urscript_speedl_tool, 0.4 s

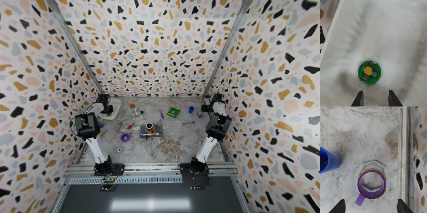R 432 784 614, -3 88 48, 100 0 5, 65. L -492 817 614, -24 88 41, 95 13 28, 33. Camera 898, 1 77 64, 100 -1 0

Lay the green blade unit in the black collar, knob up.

speedl(in_tool([0.000, 0.000, 0.000, 0.00, 0.00, 0.00]), a=5) # right
rq_move(79) # right
speedl(in_tool([0.001, 0.000, 0.001, 0.00, 0.01, -0.01]), a=5) # left
rq_move(171) # left
